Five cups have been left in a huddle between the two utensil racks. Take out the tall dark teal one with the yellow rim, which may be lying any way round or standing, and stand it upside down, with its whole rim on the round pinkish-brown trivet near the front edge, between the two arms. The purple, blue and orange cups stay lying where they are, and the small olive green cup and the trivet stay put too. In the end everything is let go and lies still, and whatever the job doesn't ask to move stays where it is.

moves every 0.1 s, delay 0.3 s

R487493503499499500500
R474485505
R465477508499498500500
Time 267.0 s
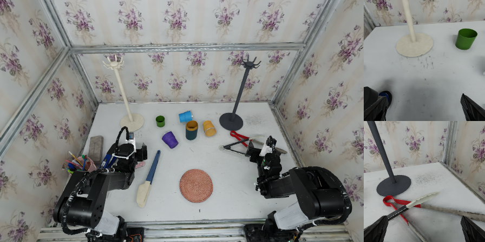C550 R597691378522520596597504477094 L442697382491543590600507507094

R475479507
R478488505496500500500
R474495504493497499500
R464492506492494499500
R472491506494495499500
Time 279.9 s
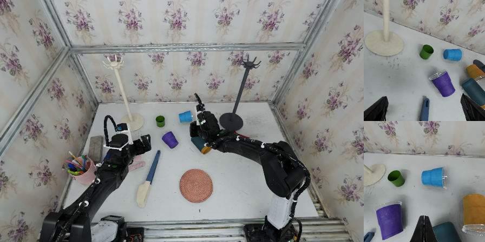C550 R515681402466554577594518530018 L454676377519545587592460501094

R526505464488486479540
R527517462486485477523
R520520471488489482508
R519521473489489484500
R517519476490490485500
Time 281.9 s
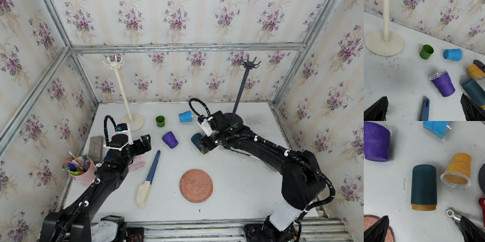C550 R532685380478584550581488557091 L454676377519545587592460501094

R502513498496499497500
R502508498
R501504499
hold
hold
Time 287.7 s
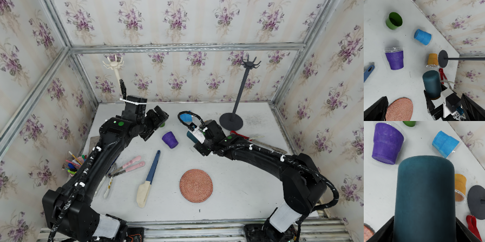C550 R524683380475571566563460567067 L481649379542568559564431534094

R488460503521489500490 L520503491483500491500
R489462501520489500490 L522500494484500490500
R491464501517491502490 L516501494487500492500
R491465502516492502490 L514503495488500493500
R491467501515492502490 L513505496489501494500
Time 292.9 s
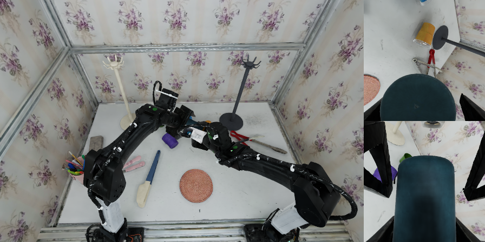C550 R517667382457542580542431558067 L510663384559573535547434559088

L499500500500500500486
L499498500501500500486
L499497500501500500486
L499497500501500500486
L499497500501500500493
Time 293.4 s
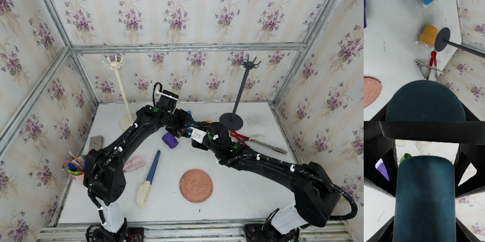C550 R517667382457542580543431559067 L509664385558574535548435559066

L499497500500500500493
L500497500500500500493
L500497500
L500498500
L499498500
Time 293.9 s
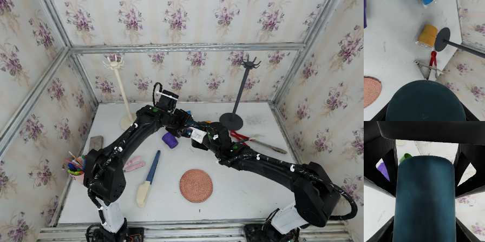C550 R517667382457542580543431559067 L509664385558574535548435559066

L500497500
L500498500
L500498500
L500498500
L501498500
L501498500
L501498501
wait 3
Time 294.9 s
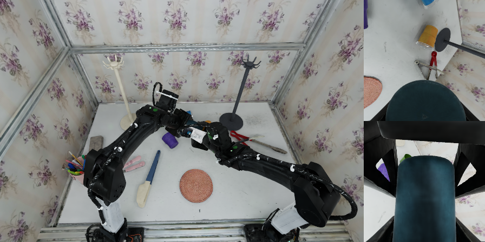C550 R516666382457541580543431559067 L509664385557574535548435559066

hold
R501501500500500499527
R501501500500500499527
R501501500500500499518
hold
hold
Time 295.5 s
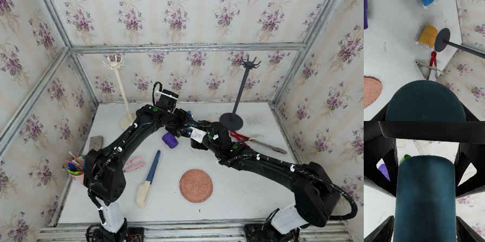C550 R516666382457541580543431558093 L509663385557574536548435559066

hold
R513500492
R524499484
R536497479
R543492479
R539491483
R538495485 L502504490503502505490
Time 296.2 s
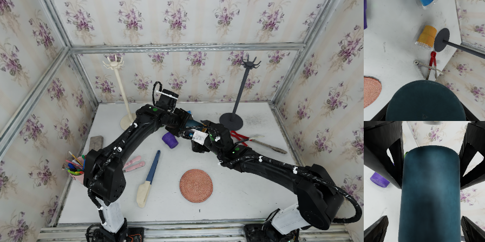C550 R521667379458542580542431559093 L509663385557574536548434559066

R538498486498497500500 L503507481506504510490
R536500487498497499500 L504509476508505513490
R536499487498497499500 L502504472510506515490
R535499487498496499500 L499496473514505516490
R533501488497496499500 L496493476514504515490
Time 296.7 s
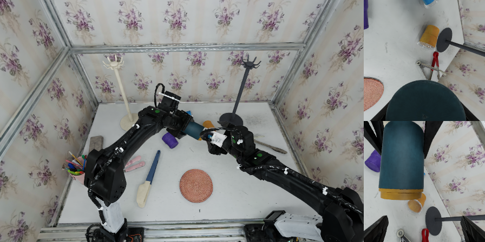C550 R539662375459540582545430556093 L511668381554577534554437557066

R534500489497496499500 L495496476514505516490
R534500490497495500500 L495500477514505517490
R531501491497495500500 L493502479513504517490
R516503490497494500500 L495503475514504519490
R501504490498493500500 L495503472516505521490
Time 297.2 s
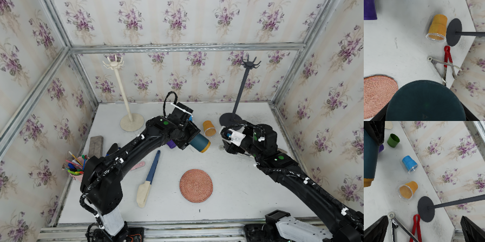C550 R556658374460539583546430555093 L514669370544581540569442544066

R494504491498494500500 L494505469518506523490
R496501493499496500500 L493506469519506524490
R497501494 L491507472519505525490
R498500495 L491508475520504525490
R499499497 L490510476520504525490
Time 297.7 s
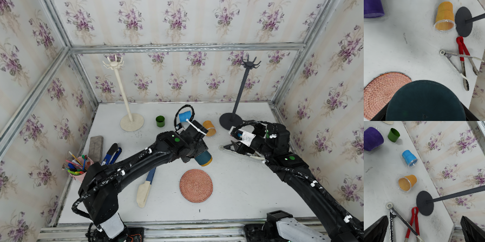C550 R560658373458542581544431558093 L518675356529583547585455527066

R499500498 L488513478520504526490
R500502499 L487516482519504526490
L486519487518503525490
L485519492515502522490
L485517497513501519490
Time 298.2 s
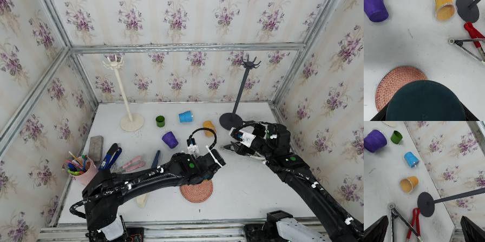C550 R560658372456541580543431559093 L521680343515578561596474509066

L487512501511500515490
L487511502510500513490
L487510502509500512490
L488509501508500511490
L489508501507501511490
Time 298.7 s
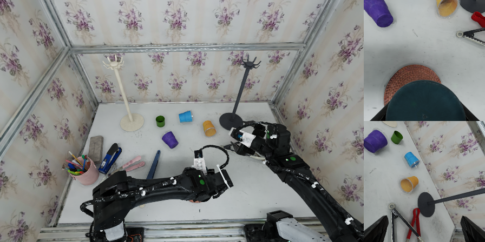C550 R560658372456541580543431559093 L521688340505573568599489504066

L488508500507501511490
L488509500507501511490
L487506501506500510490
L488504502506500509490
L487501502505500508490
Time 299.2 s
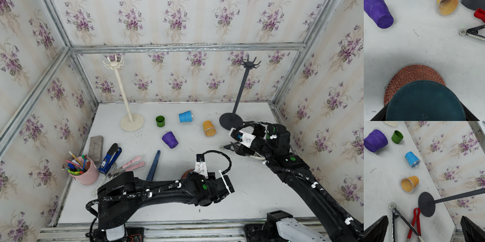C550 R560658371456542580543432559093 L521691339503570571600494502066

L487500502505500508490
L487500501505500508490
L487500501504500508490
L489500501504500507490
L491499501502500505490
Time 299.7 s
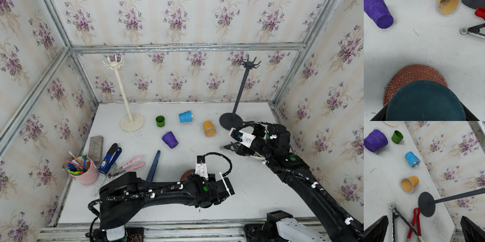C550 R560658371456542580543432559093 L521692339502569572600495502066

L494499501501500504490
L497499500
hold
hold
hold
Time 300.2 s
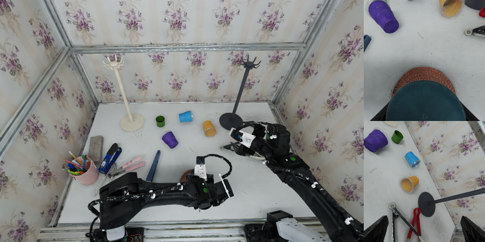C550 R560658371456542580543432559093 L518692339498567575600501502066

L502499500
L502499500
L502499500
L502499500
L502499500
L502499500
L502503500
L502507500
L502510500
L500512500
L499515499
L498516499
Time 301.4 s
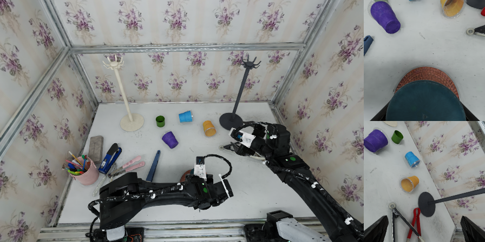C550 R560658371456542580543432559093 L518692339498567575600501502066

L498516499
L498513499
L498510499
L498508499
L497508499
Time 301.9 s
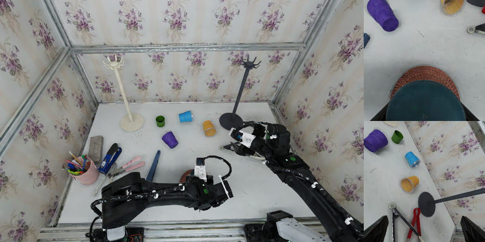C550 R560658371456542580543432559093 L518695339498567575600501502066

L497508499
L497507499
L499504499
L500503500
L500503500
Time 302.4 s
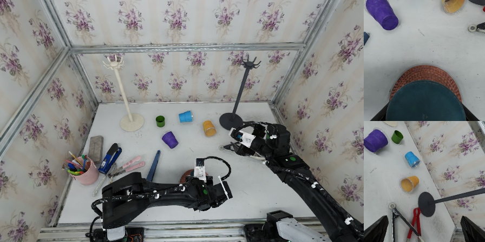C550 R560658371456542580543432559093 L518696339498567575600502502066

L500503499
L500502499
L500502499
L500502499
L500502499
L500502499
L500502499
L500502500
L500502500499500500528
L500502500499500500528
L499501500499500500519
L500496500
L500494501
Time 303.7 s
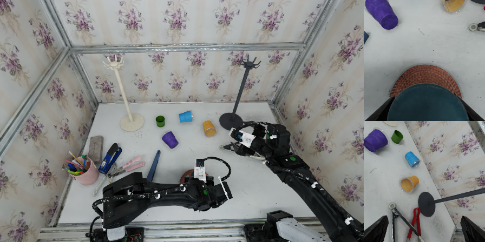C550 R560658372456542580543432559093 L518698339497567574600502501092

L500494501
L500481492
L501468484
L502448473
L503432466502499497500
L497426462
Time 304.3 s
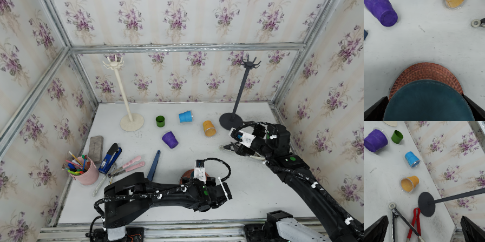C550 R560658372456542580543432559093 L518697337497568573600504501092

L490427462502497501500
L483451477502496504500
L480472491503496505500
L479489501503496506500
L485492503503497504500
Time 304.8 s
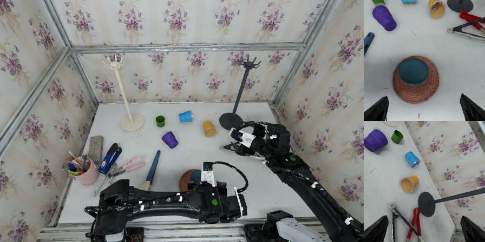C550 R560658372456542580543432559093 L524673322505569573600495498092

L490491504503498502500
L493491504503499501500
L495491504503499501500
L497492503
L499494502
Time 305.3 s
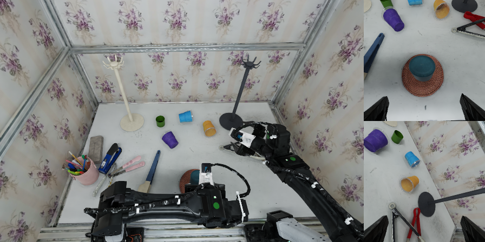C550 R560658372456542580543432559093 L520672321499569573600501501092

L501495501
L501497501
L501498501
hold
hold
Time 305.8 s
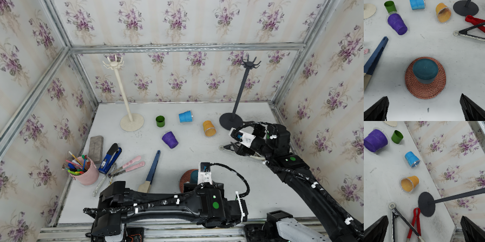C550 R560658372456542580543432559093 L519670322498567574600502501092

hold
hold
hold
hold
hold
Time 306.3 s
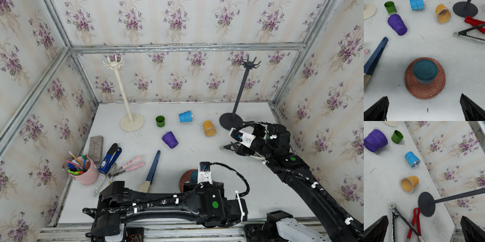C550 R560658372456542580543432559093 L519670322498567574600501502092

hold
hold
hold
hold
hold
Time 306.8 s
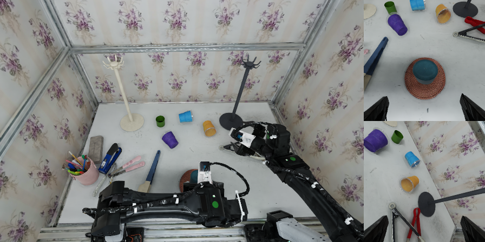C550 R560658372456542580543432559093 L519670322498567574600501502092

hold
hold
hold
hold
hold
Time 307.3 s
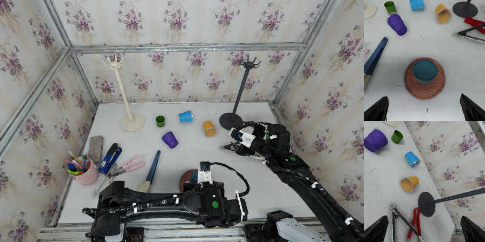C550 R560658372456542580543432559093 L519670322498567574600501502092

done
